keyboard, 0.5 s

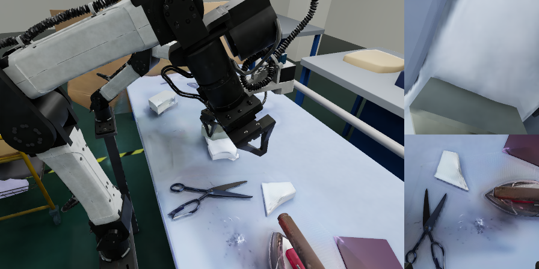R 80 264 366, 45 88 15, 33 -1 -94, 94. L 48 525 743, -4 100 -6, -70 -8 -71, 57. Camera 570, 0 59 81, 100 0 0

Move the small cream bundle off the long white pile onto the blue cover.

L> a31 r62 s12 k2 q2 l6 x6
